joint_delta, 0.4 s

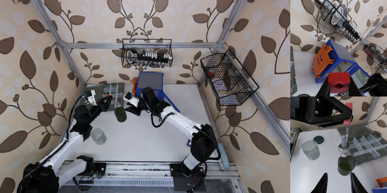R joints 40 93 77 -16 -31 -20, 302 62 259, 22 87 -44, 97 -23 3, 37. L joints -11 59 34 26 21 -40, 341 173 301, 84 -55 4, -44 -64 63, 28. Camera -127 -61 895, 63 2 -78, 1 -100 -2

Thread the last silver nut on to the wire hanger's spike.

R516406305631714640499 L469539479536524528472
